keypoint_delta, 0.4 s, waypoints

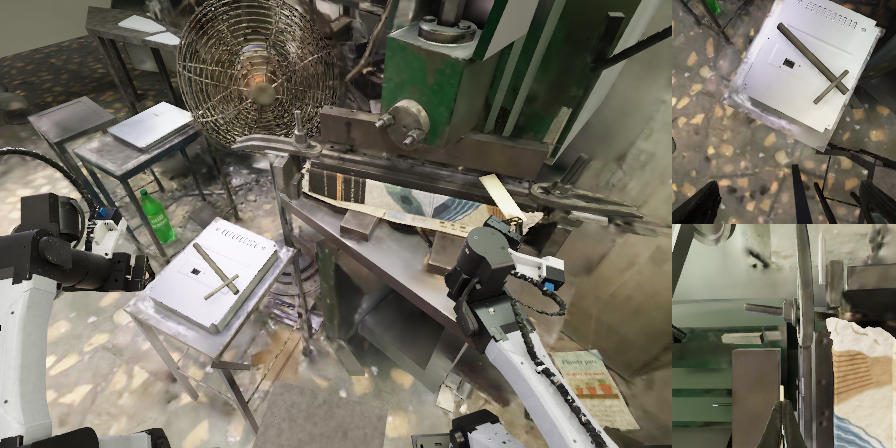R 330 475 439, 71 -2 70, 0 100 3, 2. L -410 554 378, -1 88 48, 100 0 1, 93. Camera 863, -1 73 68, 100 1 0

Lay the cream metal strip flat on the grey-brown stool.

R505506476485507514485499513 L500500500
